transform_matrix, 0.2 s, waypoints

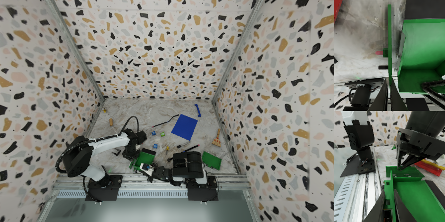R 60 84 49, 26 93 -26, 96 -27 0, 18. L 117 151 52, -25 8 -97, -28 -96 -1, 7. Camera -133 -52 872, 64 -3 -76, 0 -100 4
right matrix: 0.071 0.962 0.264 0.060 0.253 -0.273 0.928 0.084 0.965 0.001 -0.262 0.049; gripper: 0.018
left matrix: 0.928 -0.278 -0.247 0.117 -0.266 -0.961 0.082 0.151 -0.260 -0.011 -0.966 0.052; gripper: 0.007

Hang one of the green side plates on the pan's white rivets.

right matrix: 0.072 0.962 0.264 0.060 0.252 -0.274 0.928 0.084 0.965 0.000 -0.262 0.049; gripper: 0.000
left matrix: 0.929 -0.276 -0.246 0.119 -0.268 -0.961 0.066 0.143 -0.254 0.004 -0.967 0.053; gripper: 0.000
